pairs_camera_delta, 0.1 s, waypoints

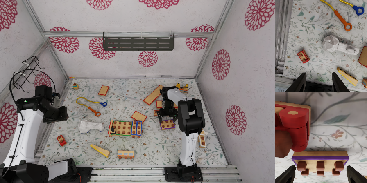R 200 196 940, 5 81 58, 99 -11 7, 91. L -407 142 752, -4 38 93, 98 -17 12, 45. Camera 890, -1 -63 -77

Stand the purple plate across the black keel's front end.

R: position x=-1 y=+2 z=+5 rotation rx=-0.1 ry=+0.0 rz=+0.2 grip=+1 | L: position x=+0 y=+0 z=+0 rotation rx=-0.3 ry=-0.4 rz=-0.1 grip=+1
